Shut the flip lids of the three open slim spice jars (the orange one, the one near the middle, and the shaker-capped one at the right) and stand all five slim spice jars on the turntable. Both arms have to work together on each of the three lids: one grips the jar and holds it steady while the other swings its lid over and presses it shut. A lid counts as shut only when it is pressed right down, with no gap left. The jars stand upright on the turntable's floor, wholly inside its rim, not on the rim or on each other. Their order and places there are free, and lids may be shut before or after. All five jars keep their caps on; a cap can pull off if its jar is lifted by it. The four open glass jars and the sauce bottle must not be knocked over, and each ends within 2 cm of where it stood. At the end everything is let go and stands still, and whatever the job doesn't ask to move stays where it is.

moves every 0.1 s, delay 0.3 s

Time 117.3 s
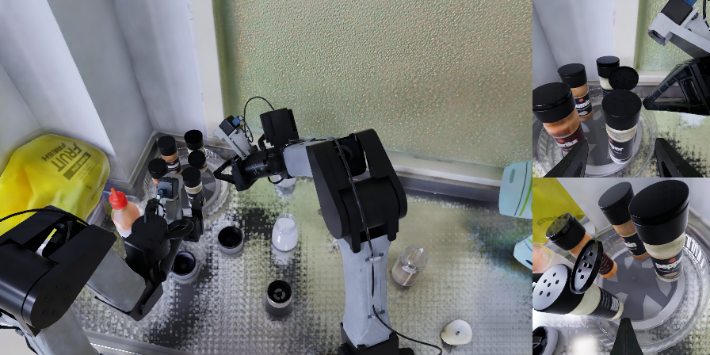C552 R471681394415550515538542583000 L459675378518518597598499482062

R498490510501496505500 L500506502
R500490507502497505500 L500505499
R501489505502497504500 L500502498
R501490506502497504500 L500500498
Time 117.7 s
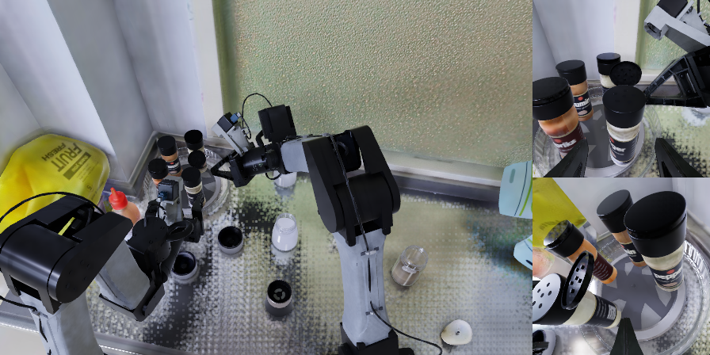C552 R469681396413548512535543583000 L459677379518516597598499482062

R501490506502498503500 L500501498
R502490506502498503500 L499501497
R502492504502498503500 L499502497
R501495502 L499503497
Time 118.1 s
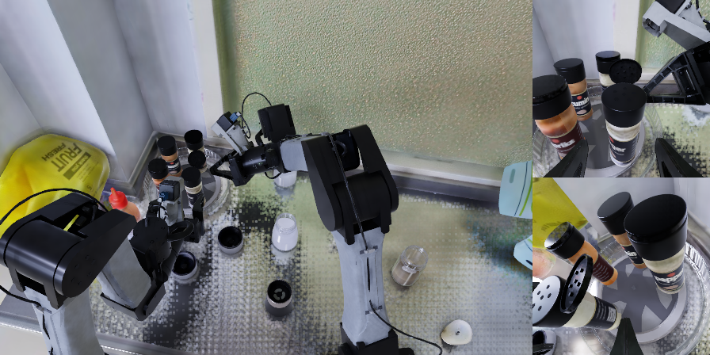C552 R469681397412547511533543584000 L459678380518516597598500482062

R500498500 L499504497
L499503497
L499503497
L499502497
